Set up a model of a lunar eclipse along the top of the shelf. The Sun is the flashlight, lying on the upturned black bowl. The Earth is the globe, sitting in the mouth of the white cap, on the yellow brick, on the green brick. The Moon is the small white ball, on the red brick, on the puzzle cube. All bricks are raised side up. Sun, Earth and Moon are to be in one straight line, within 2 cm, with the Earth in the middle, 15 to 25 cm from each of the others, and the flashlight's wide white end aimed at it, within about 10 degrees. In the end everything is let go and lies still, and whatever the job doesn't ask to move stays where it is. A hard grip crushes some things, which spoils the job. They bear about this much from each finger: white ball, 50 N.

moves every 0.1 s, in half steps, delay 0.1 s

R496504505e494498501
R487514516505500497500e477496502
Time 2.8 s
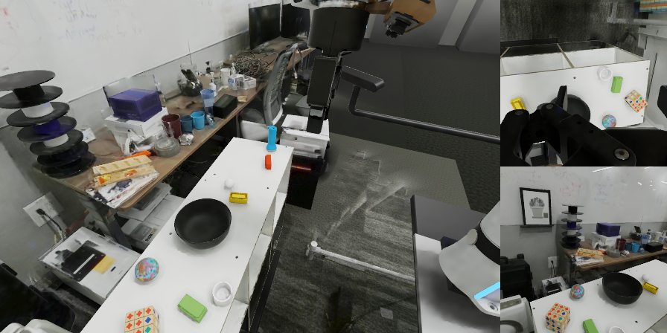C539 R531553335492597477462476411088e649474313

R472530534512500492500e451492506
R453548557519500487500e417490513
R431568578524500483500e383490523
R411588593526500480500e352496539
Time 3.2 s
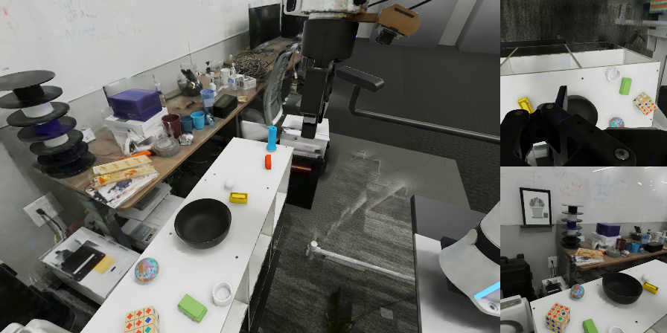C539 R529559340497599484462484409088e642473315

R397608602528498479500e331506559
R386626606525496479500e318520579
R377642604520492482500e312540598
R372656600513492484500e314560614
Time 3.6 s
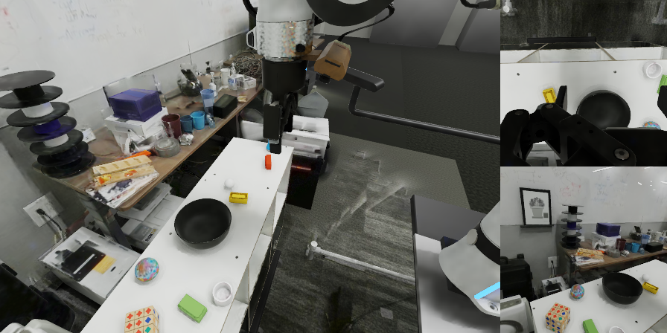C539 R518574352506600496463499407088e624474321

R370666590506492489500e326582632
R368672580500492497500e345600647
R368670570495494503500e368618656
R373664561488498508500e391630656
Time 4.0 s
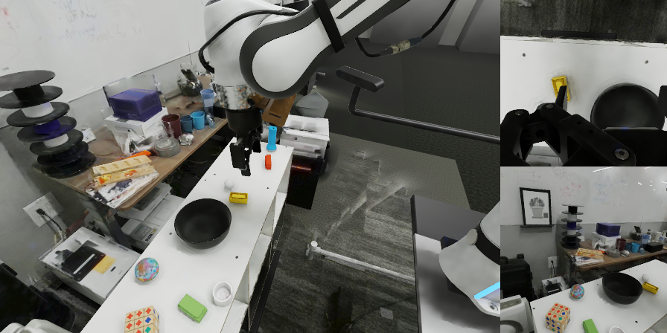C539 R501603366513599502470506405088e599485340

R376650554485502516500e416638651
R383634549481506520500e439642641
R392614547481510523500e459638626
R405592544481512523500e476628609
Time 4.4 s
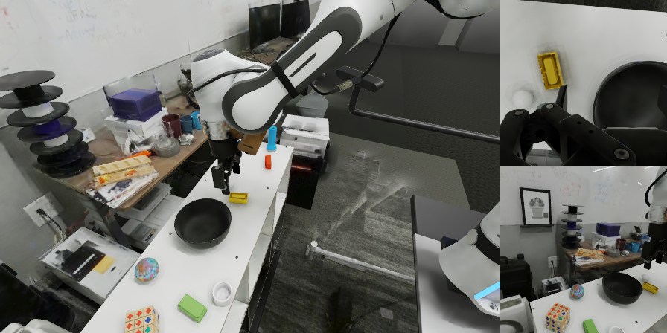C539 R488625373507600494471496404088e588503359

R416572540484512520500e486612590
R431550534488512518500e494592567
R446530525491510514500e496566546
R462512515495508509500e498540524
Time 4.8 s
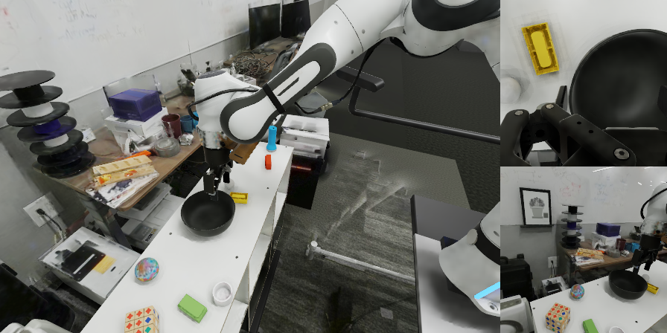C539 R480635378499599487468487406088e586515370

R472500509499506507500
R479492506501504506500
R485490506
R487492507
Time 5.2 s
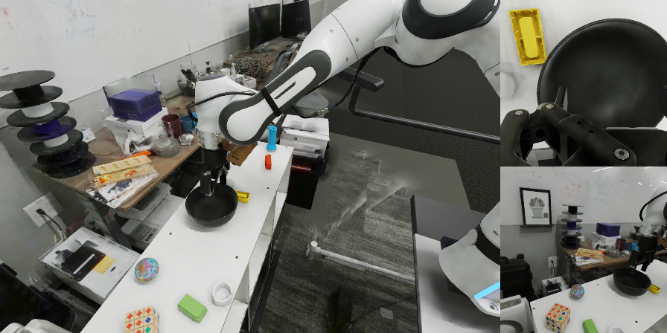C539 R477636378496599485467484407088e586519373

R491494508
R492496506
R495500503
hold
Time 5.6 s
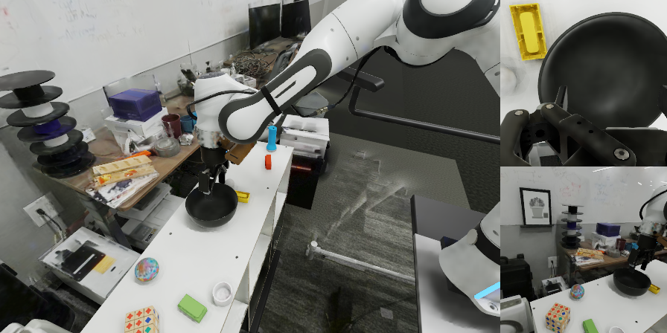C539 R476635379495599486466485407088e586519373

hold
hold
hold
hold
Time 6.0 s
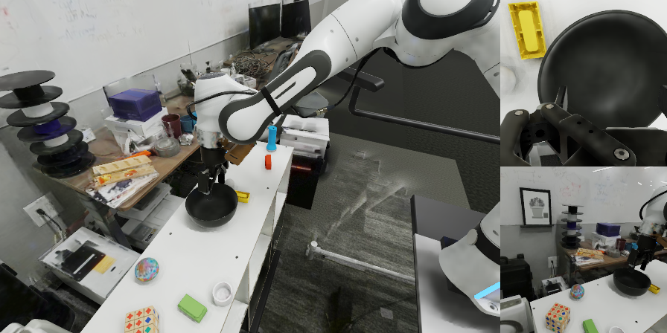C539 R476636379495599486466485407088e586520373

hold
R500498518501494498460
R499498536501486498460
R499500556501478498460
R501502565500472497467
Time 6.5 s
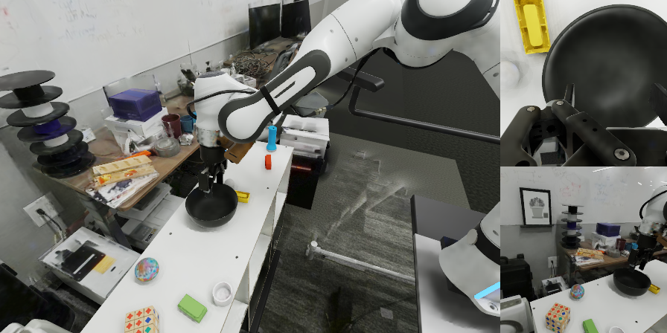C539 R475635381494599487468485407070e586521374

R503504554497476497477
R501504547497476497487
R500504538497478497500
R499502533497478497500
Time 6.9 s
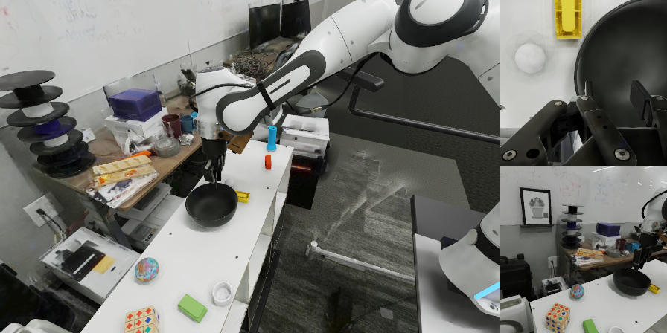C539 R475636391495599486477486404042e586524376

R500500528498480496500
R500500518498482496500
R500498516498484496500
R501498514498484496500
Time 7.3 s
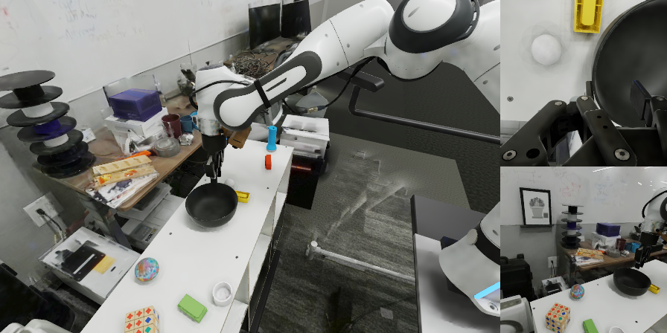C539 R475636395496599486482485403042e585527376

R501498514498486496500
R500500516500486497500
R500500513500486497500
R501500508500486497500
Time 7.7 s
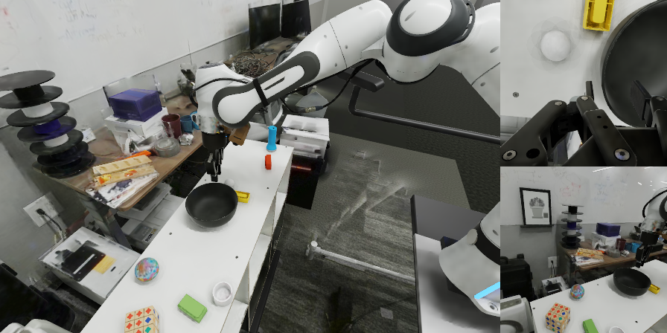C539 R475636398497599486486485402042e585529377

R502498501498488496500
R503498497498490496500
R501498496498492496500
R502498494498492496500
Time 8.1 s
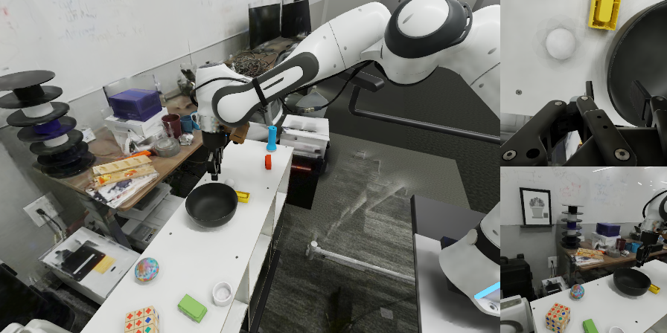C539 R475636399497599485488485402042e585530377

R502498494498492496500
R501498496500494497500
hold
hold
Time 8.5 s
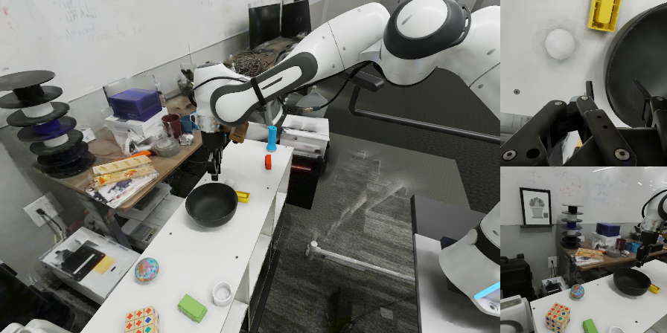C539 R475636399499599485490485402042e584530377

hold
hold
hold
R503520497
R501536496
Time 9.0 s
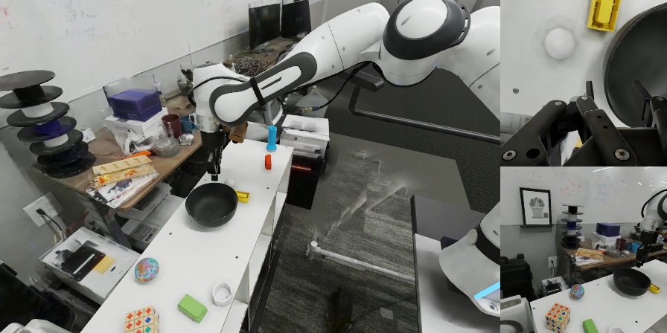C539 R475636399499599485491485402042e584530376

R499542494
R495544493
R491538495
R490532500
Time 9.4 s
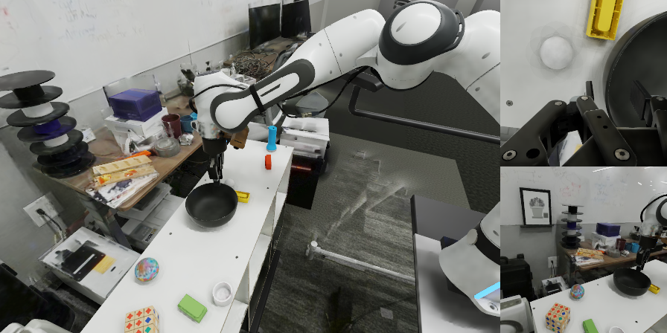C539 R476641397501599484491484402042e583533377

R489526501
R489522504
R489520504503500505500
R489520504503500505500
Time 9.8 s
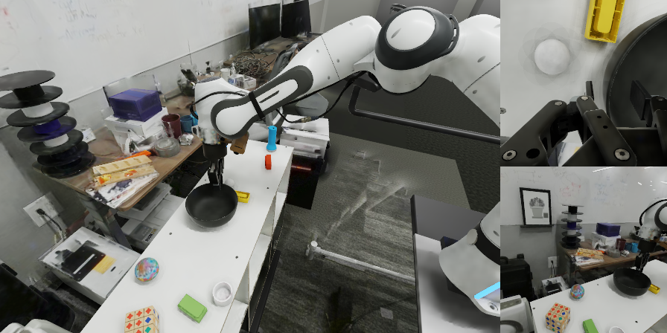C539 R476646396501599483490483402042e582535377

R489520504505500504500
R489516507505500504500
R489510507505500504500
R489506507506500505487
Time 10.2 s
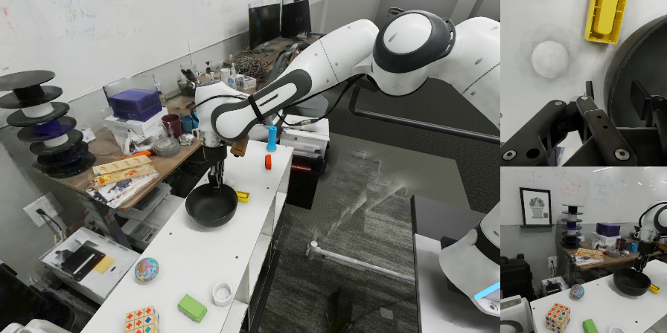C539 R476647396501598483490483402042e582536377

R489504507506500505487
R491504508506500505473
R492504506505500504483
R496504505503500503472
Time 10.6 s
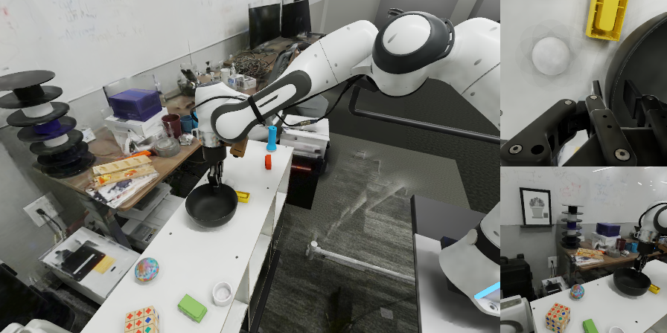C539 R475648396500599484491484402024e582536377

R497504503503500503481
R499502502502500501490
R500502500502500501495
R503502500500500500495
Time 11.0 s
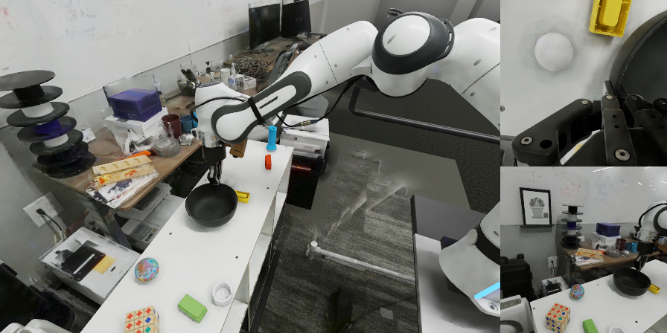C539 R474648397499599485491485402005e582536377

R503502500500500500495
R504502498
R504502498
R504502498
R504502498
R504502498
R504502498
R504502498
R504502498
R504502498
R505480497504500498495
R504458495510500498495
R505438491527500496495
R504420488541500494495
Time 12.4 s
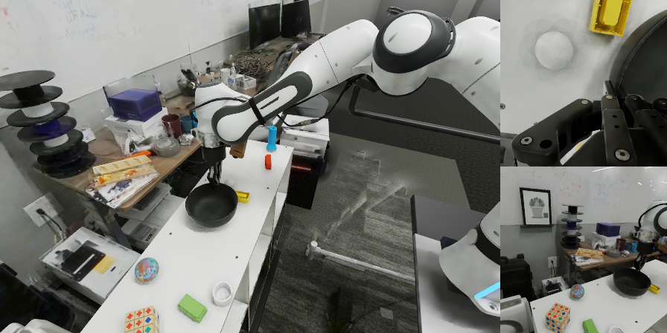C539 R474647397499599489492489401005e582533375

R503408484551498495495
R504400483556498494495
R505400484559498494495
R507402485559498497495
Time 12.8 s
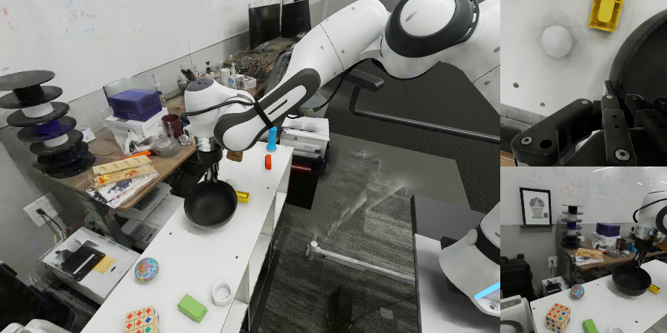C539 R474639394501599510494510401005e581524370

R504406485558496498495
R503410484558494498495
R502416481558494501495
R502420478558494501495
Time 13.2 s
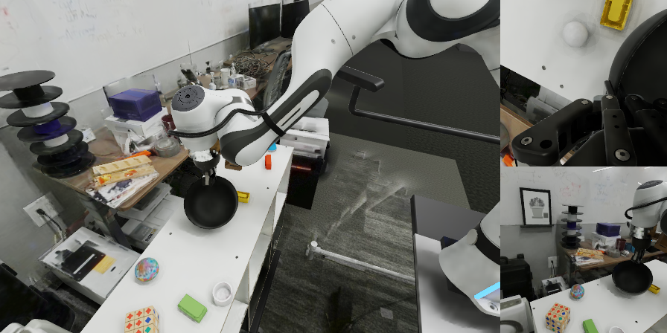C539 R474630390500591541499541409005e578513358

R503422477558494501495
R502422476558492501495
R500424474560490502495
R500426472559490504495
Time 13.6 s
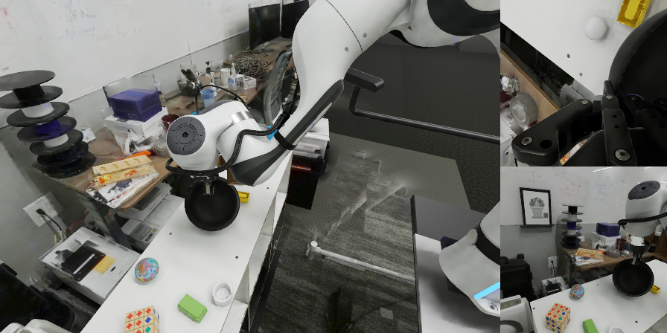C539 R474625386496577564505564424005e575508348

R501428470559488507495
R500430469558488508495
R500432469556486510495
R498432467557486513495
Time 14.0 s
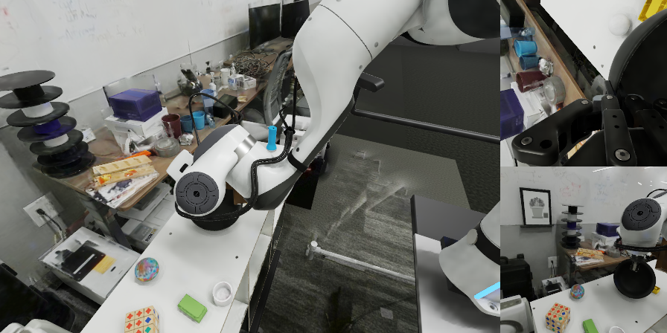C539 R475622381490559580510580441005e573506341

R499436466555484514495
R501438464556482517495
R501442464555480519495
R501446464553480520495
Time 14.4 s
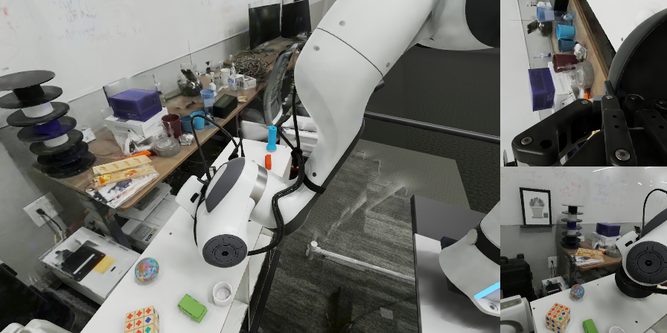C539 R477618376476533591511594468005e570507332

R500456462552480522495
R500462462552478524495
R499470460551476526495
R500476462550476528495
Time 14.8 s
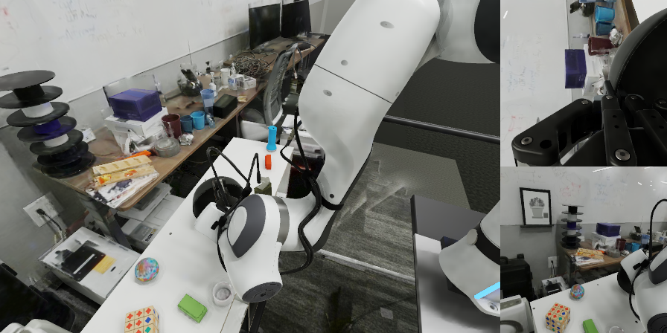C539 R480617372463509592506600493005e567510326

R500482462546476529495
R499486463544476531495
R497486466540476530495
R495490468535478526495
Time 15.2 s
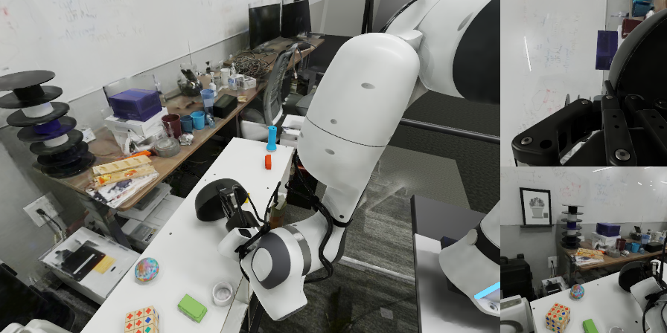C539 R482618369451486586495599513005e562518321

R496496471531480525495
R497502472528482526495
R497506472528482526495
R497512472528482526495
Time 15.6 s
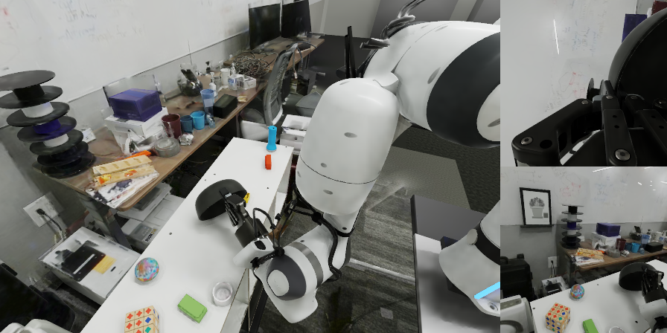C539 R485620367444471578485596525005e558526318

R494514472525482526495
R491516472522484523495
R486510476516490518495
R482504478510494513495
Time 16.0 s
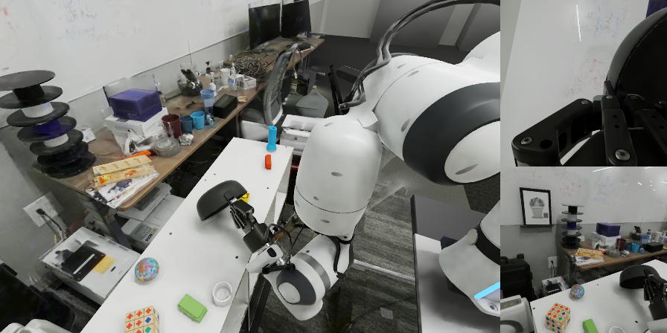C539 R487622366440459569475591533005e556534316

R481500476499498507516
R483498473490500500516
R487498471481500492540
R491490470477500487532
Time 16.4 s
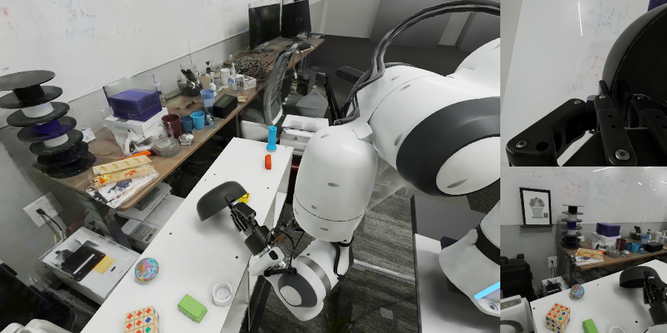C539 R487626365439462569477592530023e556535316

R494480472474500484537
R493472477473502483527
R495472481474504481530
R495472481475504480521
